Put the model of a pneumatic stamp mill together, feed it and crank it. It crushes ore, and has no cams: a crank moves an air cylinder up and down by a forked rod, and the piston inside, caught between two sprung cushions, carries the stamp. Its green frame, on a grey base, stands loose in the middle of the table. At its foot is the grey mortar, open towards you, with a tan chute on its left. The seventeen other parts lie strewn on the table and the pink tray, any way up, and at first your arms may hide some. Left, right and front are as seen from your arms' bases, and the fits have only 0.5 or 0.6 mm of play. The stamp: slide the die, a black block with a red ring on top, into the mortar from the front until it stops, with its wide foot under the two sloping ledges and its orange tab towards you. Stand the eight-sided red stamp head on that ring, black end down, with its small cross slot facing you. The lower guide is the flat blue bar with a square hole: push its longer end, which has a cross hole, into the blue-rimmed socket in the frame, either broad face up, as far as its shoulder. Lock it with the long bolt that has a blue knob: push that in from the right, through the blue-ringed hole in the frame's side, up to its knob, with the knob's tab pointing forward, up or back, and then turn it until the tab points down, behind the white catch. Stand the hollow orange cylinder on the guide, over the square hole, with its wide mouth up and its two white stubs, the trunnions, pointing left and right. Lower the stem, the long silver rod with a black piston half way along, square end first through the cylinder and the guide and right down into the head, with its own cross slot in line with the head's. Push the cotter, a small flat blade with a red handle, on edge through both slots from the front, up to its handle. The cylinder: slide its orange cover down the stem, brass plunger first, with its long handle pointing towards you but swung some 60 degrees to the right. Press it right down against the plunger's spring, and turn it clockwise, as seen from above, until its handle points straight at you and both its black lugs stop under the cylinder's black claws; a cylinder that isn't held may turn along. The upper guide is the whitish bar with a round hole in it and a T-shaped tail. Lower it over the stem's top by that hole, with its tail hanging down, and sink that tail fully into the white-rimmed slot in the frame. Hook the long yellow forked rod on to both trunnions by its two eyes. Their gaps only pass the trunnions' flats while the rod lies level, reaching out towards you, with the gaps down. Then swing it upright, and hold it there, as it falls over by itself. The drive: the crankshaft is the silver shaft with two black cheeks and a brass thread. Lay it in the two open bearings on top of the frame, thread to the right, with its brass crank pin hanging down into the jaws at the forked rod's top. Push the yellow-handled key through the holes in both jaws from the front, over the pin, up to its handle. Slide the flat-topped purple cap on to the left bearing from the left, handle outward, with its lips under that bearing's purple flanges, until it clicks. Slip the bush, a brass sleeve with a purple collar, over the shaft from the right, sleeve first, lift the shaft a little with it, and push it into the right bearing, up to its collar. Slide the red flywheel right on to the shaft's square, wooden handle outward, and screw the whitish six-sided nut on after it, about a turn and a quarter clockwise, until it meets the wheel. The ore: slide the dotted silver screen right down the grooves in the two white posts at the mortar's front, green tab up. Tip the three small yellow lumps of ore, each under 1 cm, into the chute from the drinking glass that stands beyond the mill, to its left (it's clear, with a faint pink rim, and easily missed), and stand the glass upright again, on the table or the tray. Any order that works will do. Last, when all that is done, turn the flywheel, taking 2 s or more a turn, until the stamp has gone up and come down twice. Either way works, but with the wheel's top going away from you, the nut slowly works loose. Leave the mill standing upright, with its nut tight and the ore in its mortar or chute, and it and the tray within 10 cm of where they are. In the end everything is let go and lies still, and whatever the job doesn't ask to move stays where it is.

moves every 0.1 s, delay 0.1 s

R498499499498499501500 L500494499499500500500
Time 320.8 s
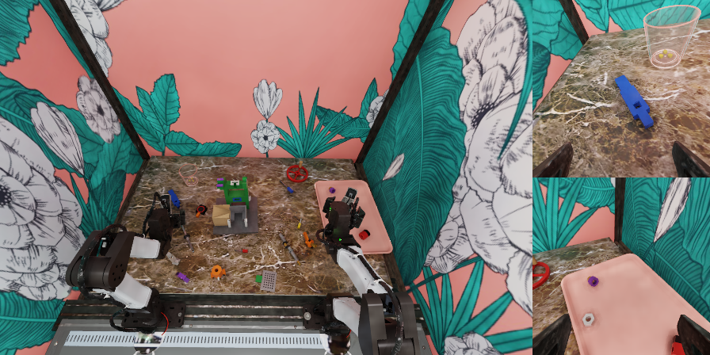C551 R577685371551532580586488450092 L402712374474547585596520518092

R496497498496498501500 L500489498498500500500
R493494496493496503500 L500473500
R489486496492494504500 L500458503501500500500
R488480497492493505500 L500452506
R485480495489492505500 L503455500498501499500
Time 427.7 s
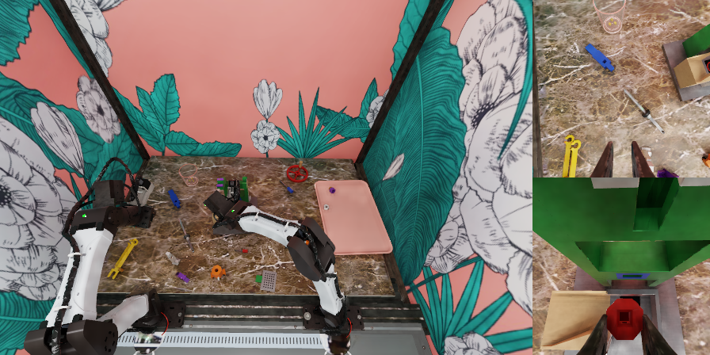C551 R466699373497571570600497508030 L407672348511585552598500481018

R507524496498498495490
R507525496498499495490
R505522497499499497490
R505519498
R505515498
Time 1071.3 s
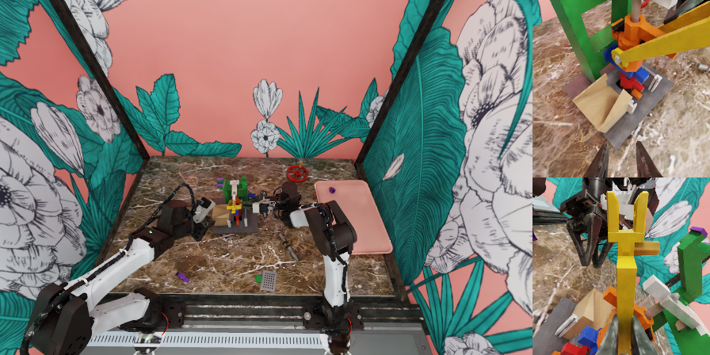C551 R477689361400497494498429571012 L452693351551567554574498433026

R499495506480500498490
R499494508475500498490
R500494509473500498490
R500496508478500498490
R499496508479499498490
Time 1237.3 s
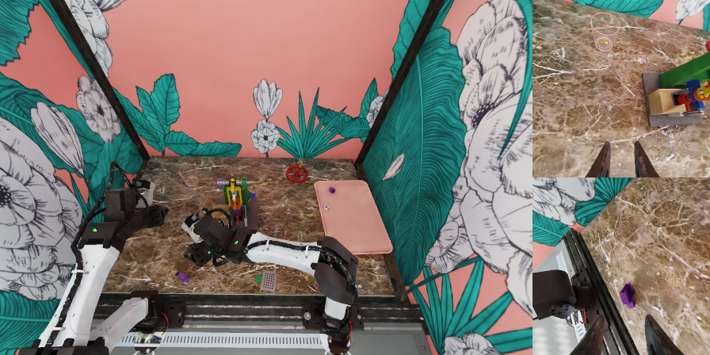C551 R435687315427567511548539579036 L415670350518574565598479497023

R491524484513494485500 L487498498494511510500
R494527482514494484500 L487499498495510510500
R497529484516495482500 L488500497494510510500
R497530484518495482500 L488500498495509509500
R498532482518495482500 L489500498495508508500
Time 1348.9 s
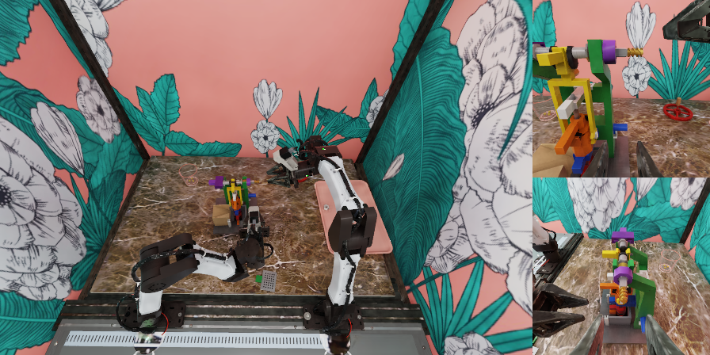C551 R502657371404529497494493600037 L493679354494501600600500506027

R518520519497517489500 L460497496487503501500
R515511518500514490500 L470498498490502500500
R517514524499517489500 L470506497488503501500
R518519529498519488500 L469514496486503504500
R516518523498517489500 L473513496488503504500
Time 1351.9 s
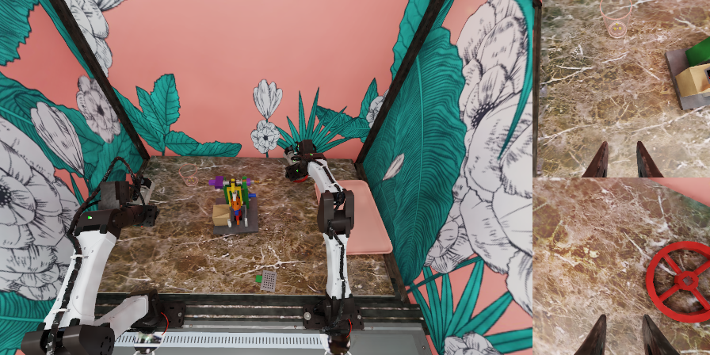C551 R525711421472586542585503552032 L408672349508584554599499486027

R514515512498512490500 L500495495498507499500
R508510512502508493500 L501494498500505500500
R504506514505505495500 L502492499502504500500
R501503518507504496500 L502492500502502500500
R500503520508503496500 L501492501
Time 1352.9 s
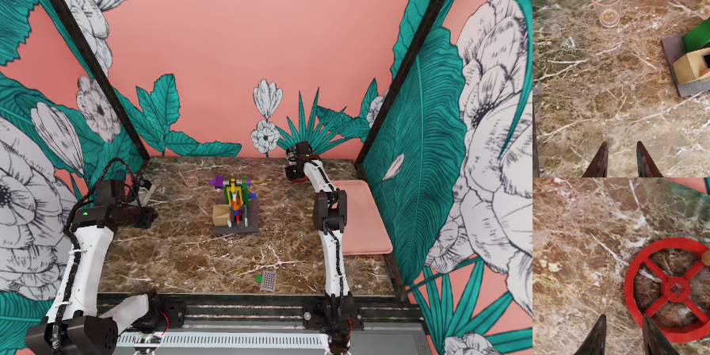C551 R528720428481588543590498543032 L407674347512586549598498480027

R503496506504502497500 L500493502504500501500
R503495507504502497500 L498493502504500501500
R503496506504502497500 L498493502504500501500
R503495507504502497500 L498493502504500501500
R503495507504502497500 L499493502504500501500
R503496507504502497500 L499493502504500501500
R503495507504502497500 L500493502504500501500
R503495507504502497500 L499494502504500501500
R503496507504502497500 L499494502504500501500
R503496507504502497500 L499495502504500501500
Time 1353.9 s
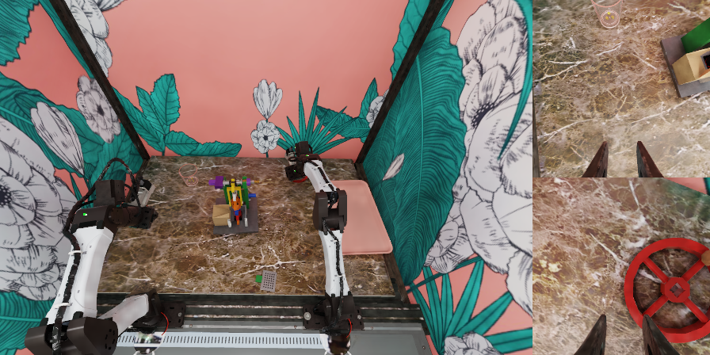C551 R528720428481588543590498543032 L407673347512586550598498480027

R503496507504502497500 L499495503503500501500
R503495507504502497500 L499496502503500501500
R503496507504502497500 L499496502
R503496506504502497500 L499496502
R503496506503502497500 L499496502
R503496506503502497500 L498496502
R502496506503502497500 L498496502
R502496506503502497500 L499497502
R502496506503502497500 L499497502
R502496506503502497500 L499497502
R502496506503502498500 L499497502
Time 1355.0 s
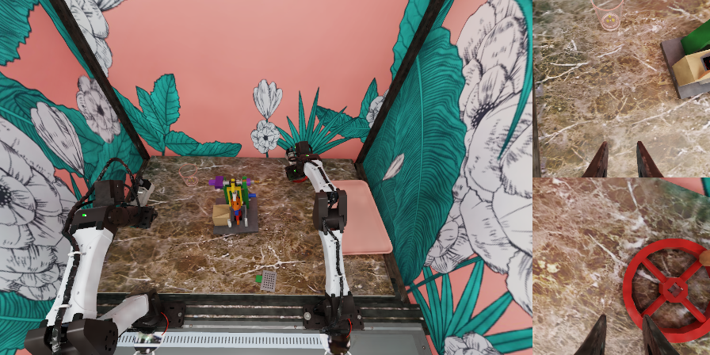C551 R528720428482588544590497542032 L407672347512585551598498480027

R501496505503501498500 L499497502
R500498504 L499497501
R500498503 L498497502
R499498503 L498497502
R499498503 L499497502
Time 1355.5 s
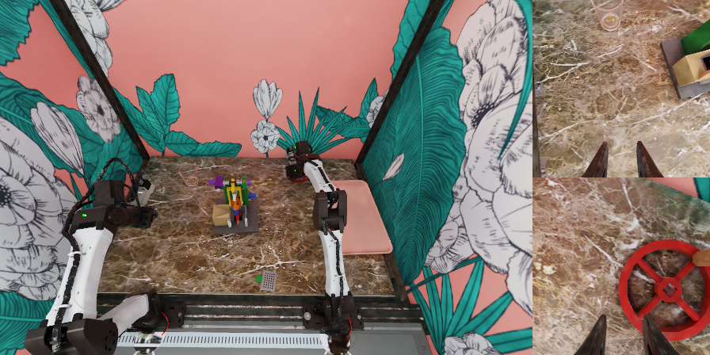C551 R529720429484588545591495542032 L407672347512585551598498480027

R499498503 L499497501
R499498503 L499498501
R499498502 L498498502
R499498503 L499497502
R499498503 L499498501
R499498503 L499498501
R499498503 L499498501
R499498503 L499498501
R499498502 L499498501
R499499502 L499498501
R500499502 L499498501
L499498501
L499498501
L499498501
R499503503 L499498501
R498507506 L499498501
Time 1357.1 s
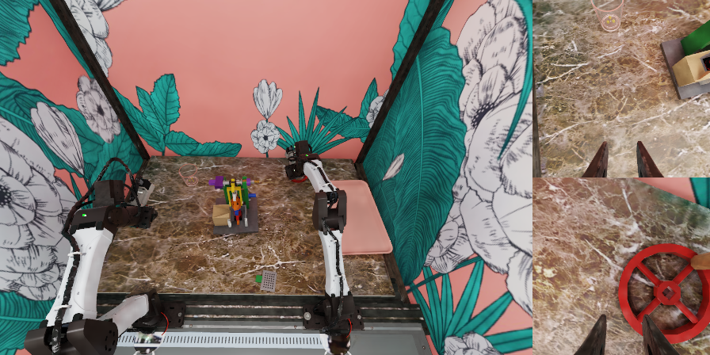C551 R528719430484587546591494542032 L407672347512585551598499480027

R497512509
R495516510
R496515506
R497513504
R497509504
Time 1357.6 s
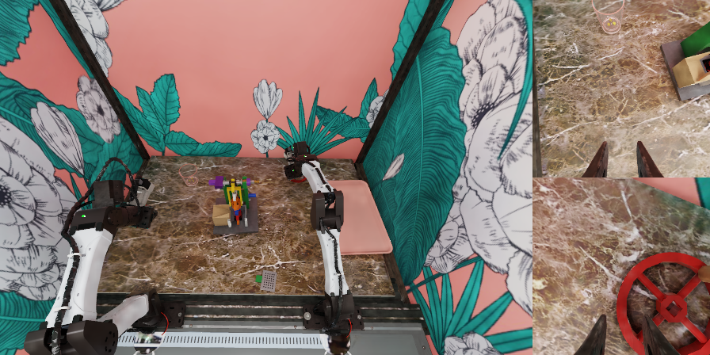C551 R527723432484587547591494542032 L407672348511584552598499480027

R498508505
R498509504
R498512502
R497513502
R498510501
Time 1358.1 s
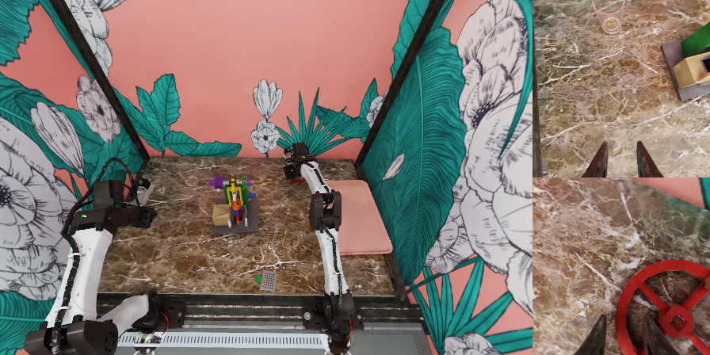C551 R527726435484587547591494542032 L407672348511585552598499480027

R498506500
R499504499
R500502499
R500503498
R500505497
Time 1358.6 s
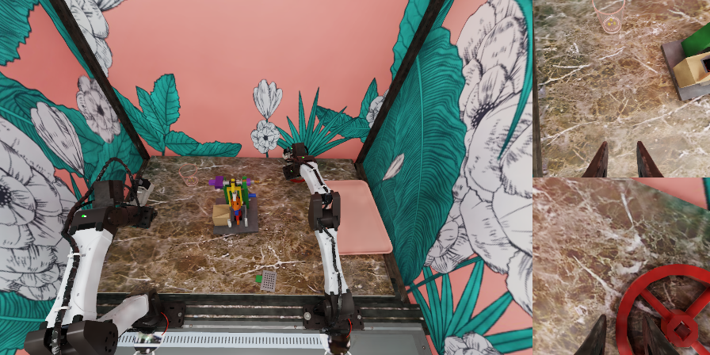C551 R526726436484586548591493542032 L407672348511585552598499480027

R500506497
R500506496
R500506497
R500506496
R500506497
R500506497
R500506496
R500505496
R500506496
R500506496
R500506496
R500506496
R500506496
R500506496
R500506496
R500506496
R500505497
R500505496
R500505497
R500504498
R500504498
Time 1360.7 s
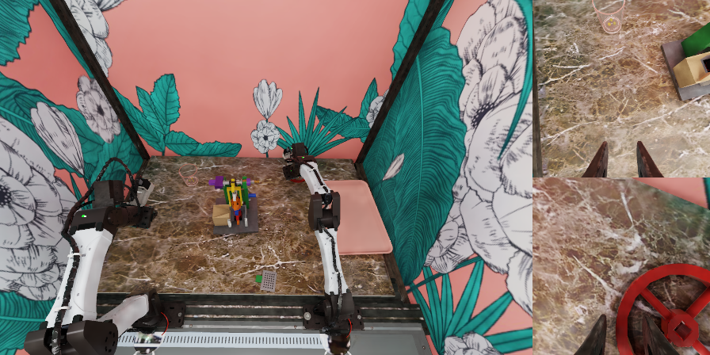C551 R526727435484587548591494541032 L407672348511585552598499480027

R500504498
R500502499
hold
hold
R500502499
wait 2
R500501499500500500468
R500501499500500500468
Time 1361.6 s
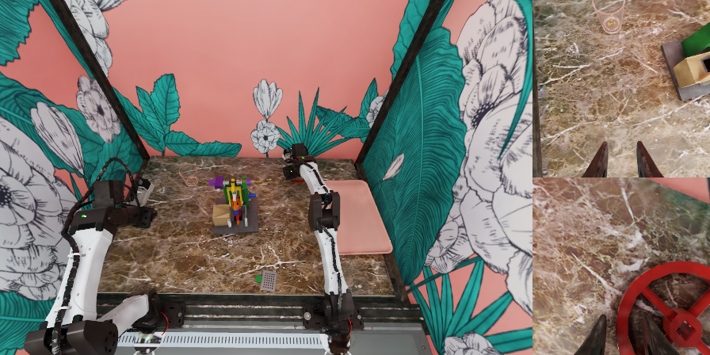C551 R526727435484587547591494541022 L407672348511585552598499480027

R500502499500500500487
R500502499500500500491
R500501499500500500491
R500502499500500500491
hold
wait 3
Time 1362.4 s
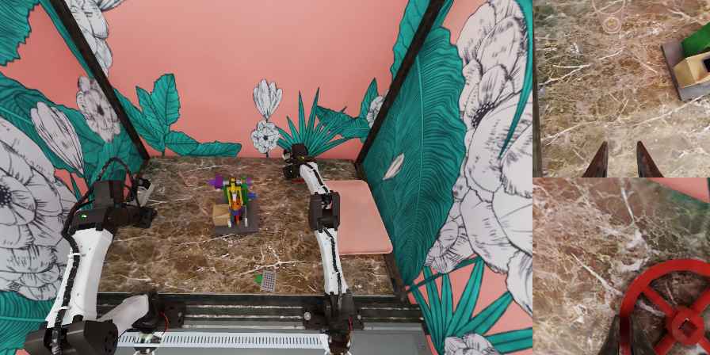C551 R526727435485587547591494541010 L407672348511585552598499480027

R500501498
R500501497
R500501496
R500501496
R500501496
R500502496
R500501496
R500501496
R500501496
R500495496
R500489496
R500480496
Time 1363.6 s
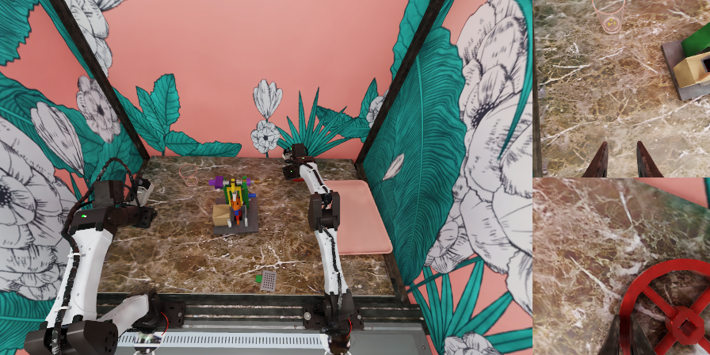C551 R526727436485586548591493541010 L407672348511585552598499480027

R500472496
R499472500
R499479499
R500493497
R500501496
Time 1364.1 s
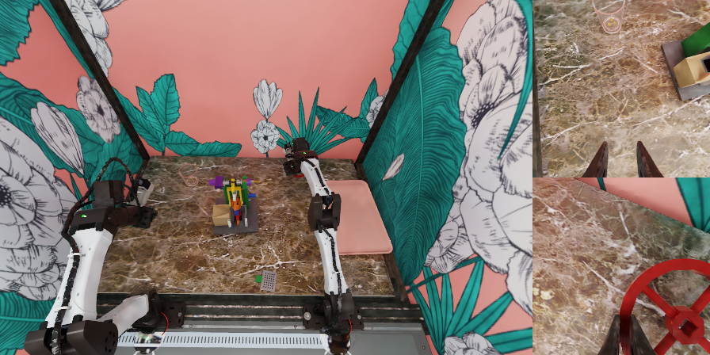C551 R527719435485586548591493541010 L407672348511585552598499480027

R499501498
R499498501
R499497502
R499495503
R499495502
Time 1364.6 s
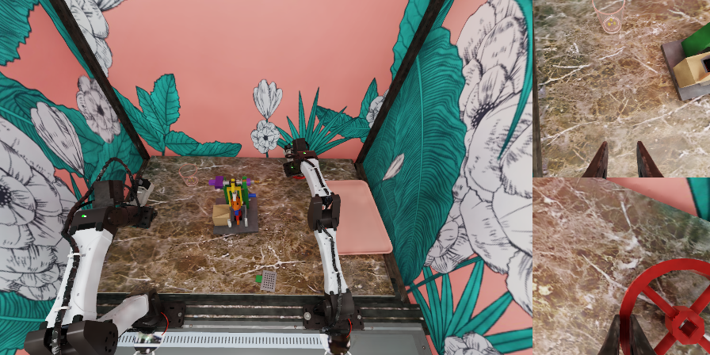C551 R527720434485588546591494541010 L407672348511585552598499480027

R499494502
R499494503
R499494503
R499494503
R499494503
R499494503
R496485501502500504491 L506502502503499500500
R494476499503501508491 L511504505507497501500
R493467500503504512491 L525503506511496500500
R494454502505507515491 L534497508516494499500
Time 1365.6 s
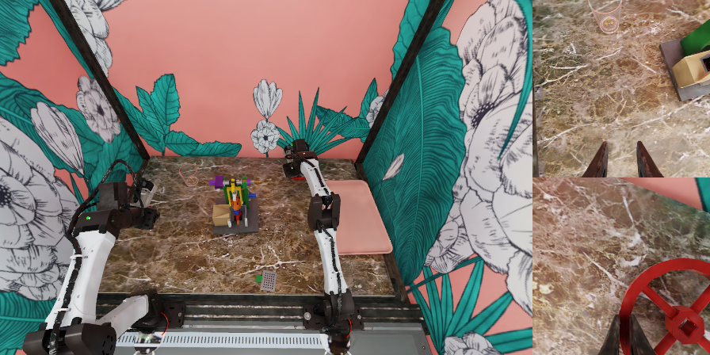C551 R526723433484589543591497540010 L410674348511584553598500479027

R494439509509509516491 L532492510517492498500
R495435507509510517491 L530491512518489496500
R494437504508510518491 L529491514518487495500
R494443501505510519491 L534492514519487495500
R496454503505507514491 L520490513516488496500
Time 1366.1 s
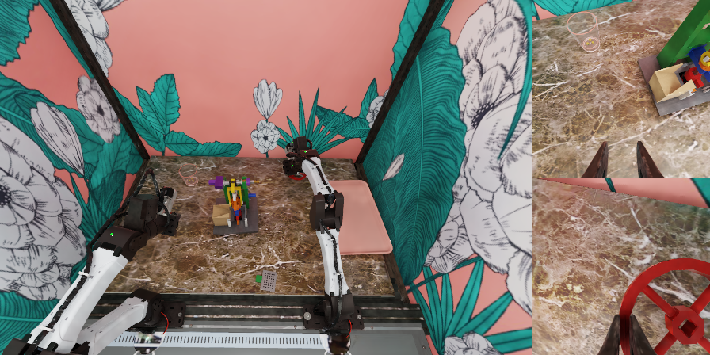C551 R523713432475586545595512530010 L427676347513574566597503478027

R497456502505507514491 L518490514516486496500
R498456499504507515491 L519492515516486496500
R497451497503508517491 L532497513517488497500
R498448502505507514491 L523498512513489497500
R498446502506507515491 L522494512515487496500
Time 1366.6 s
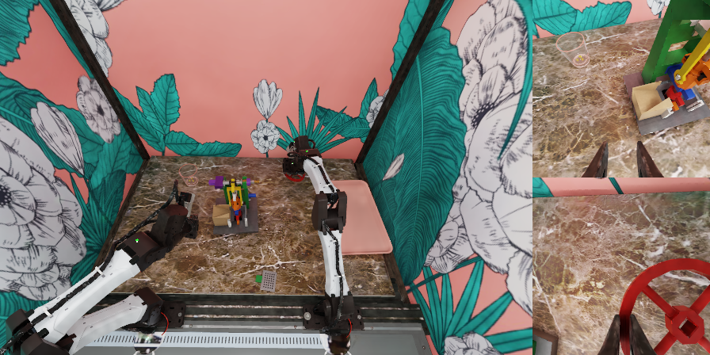C551 R520708429467584543594527519010 L442679348511564576598504481027

R498447498504507516491 L525489512518487495500
R497447495503508518491 L533491510520488495500
R497444494502509519491 L536494510520489495500
R496444493501509520491 L534491511521487494500
R496446494501508519491 L531488510521488494500
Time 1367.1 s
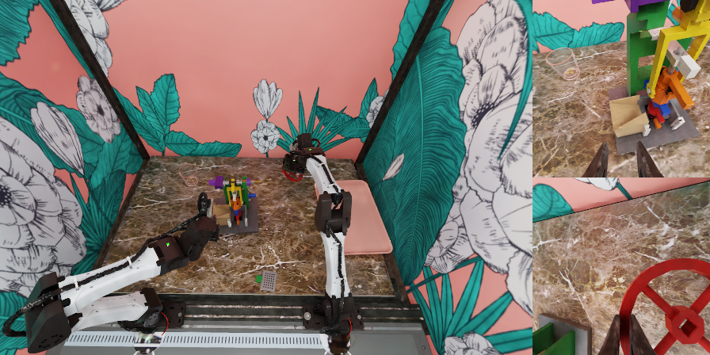C551 R519701427460581543591540509010 L455681349508553584599506486027

R496449493501508518491 L530480511520488492500
R496452491500507518491 L529472512520489491500
R496453490499507518491 L532466513520490491500
R498456494501505514491 L524465511516492491500
R497453491500506516491 L527472509516493492500
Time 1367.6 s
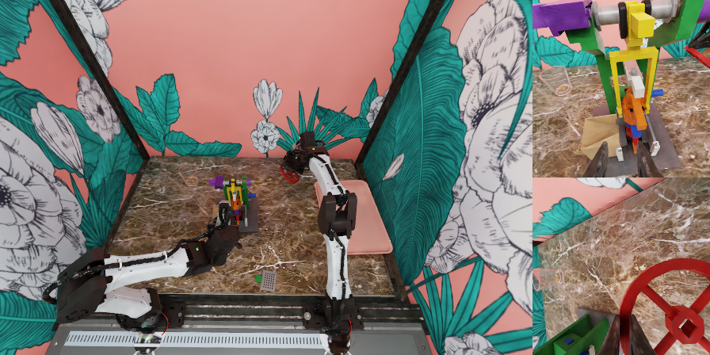C551 R516692423450576541582557494010 L471681352504534594600505494027

R496451486497508519491 L530482507516492494500
R495447479494509523491 L538491505516492497500
R494441478493509525491 L539493505516493497500
R493439477493509525491 L536486505517492494500
R493440475492508526491 L535482505517492492500
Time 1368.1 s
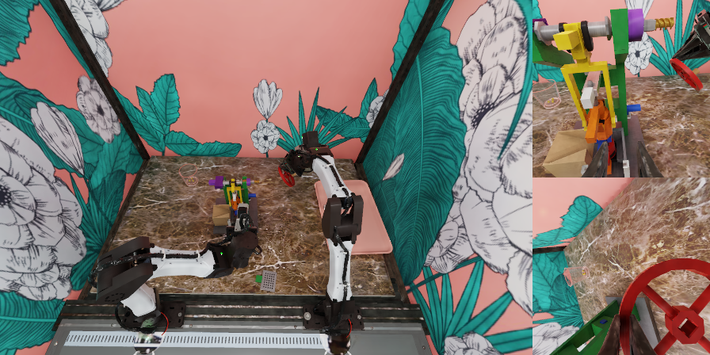C551 R514684416440571538567570476010 L486682353501519598600505498027

R492443472490508526491 L531481503516493492500
R493444471489507526491 L526482502514494492500
R494444471489506525491 L516482501511494493500
R494445470489505525491 L511483501508495494500
R495447468488505524491 L505486500505497496500
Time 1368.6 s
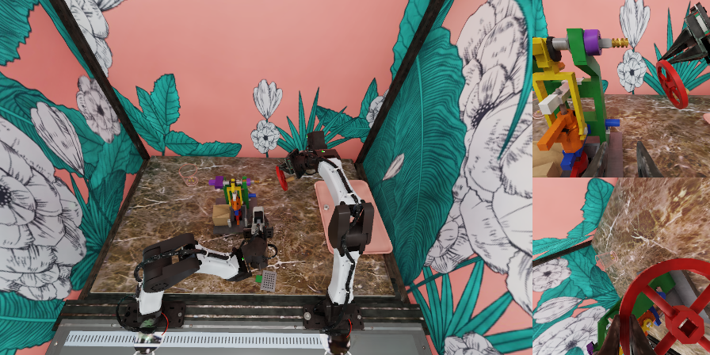C551 R512672406427560533544577454010 L497681355496503600600501504027

R496449466487504524491 L502492500503498498500
R497451467488503523491 L502497500
R498453468488502522491 L503501501500500500500
R498457472490501519491 L503501501
R497460474491501517491 L503500501
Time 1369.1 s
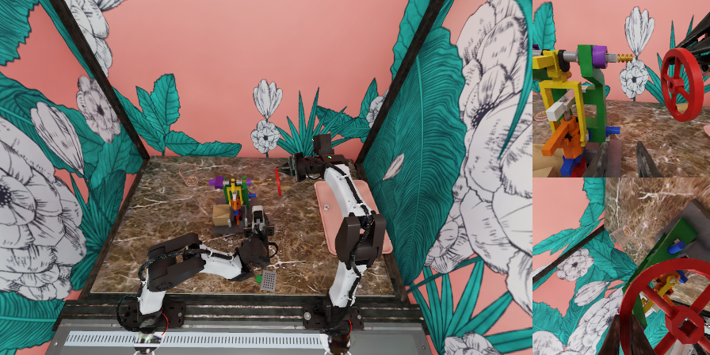C551 R511663395417549527522573435010 L497678355493499600600497507027

R499467482496500513491 L503500500
R494472486499499509491 L503500500499501502500
R491475490502499507491 L502500500
R490478492503499505491 L502501500499501503500
R489479492504499504491
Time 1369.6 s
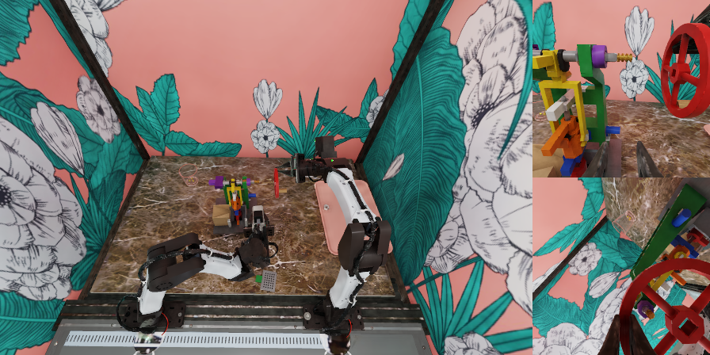C551 R510659390413543525512567427010 L497678355493499600600497507027

R488478494506499503491
R490479496507500502491 L501501500
R491481498507500501491
R493482499506500502491 L501502500
R494483499505499502491 L501502500
